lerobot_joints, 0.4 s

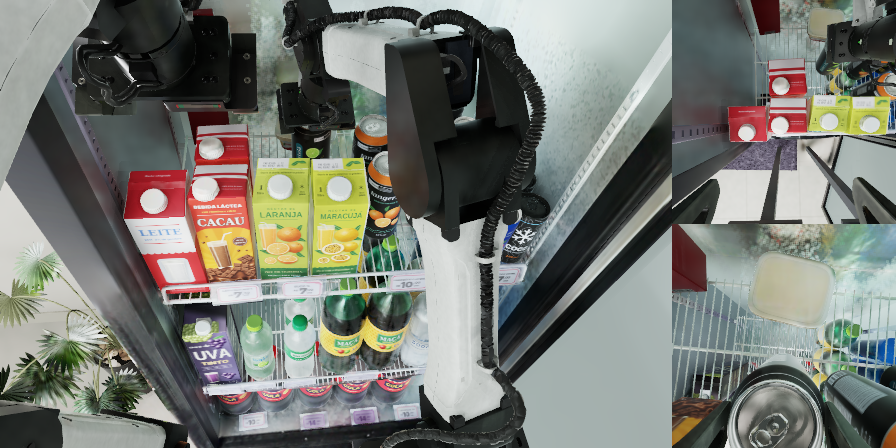R joints 15 120 97 -38 5 9, 502 -39 147, 47 4 -88, 8 -100 -1, 66. L joints -17 76 99 -83 -7 -14, 274 101 370, 50 -1 -87, -2 -100 1, 94. Camera -97 17 654, 61 -11 -79, -10 -99 6
{"right_j1.pos": 14.8, "right_j2.pos": 120.5, "right_j3.pos": 96.9, "right_j4.pos": -38.2, "right_j5.pos": 4.7, "right_j6.pos": 9.1, "right_grip.pos": 70, "left_j1.pos": -16.7, "left_j2.pos": 76.4, "left_j3.pos": 98.6, "left_j4.pos": -83.2, "left_j5.pos": -7.3, "left_j6.pos": -13.8, "left_grip.pos": 100}

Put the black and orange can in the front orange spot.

{"right_j1.pos": 14.9, "right_j2.pos": 120.4, "right_j3.pos": 96.9, "right_j4.pos": -38.2, "right_j5.pos": 4.7, "right_j6.pos": 8.8, "right_grip.pos": 85, "left_j1.pos": -16.7, "left_j2.pos": 76.4, "left_j3.pos": 98.6, "left_j4.pos": -83.2, "left_j5.pos": -7.3, "left_j6.pos": -13.8, "left_grip.pos": 100}
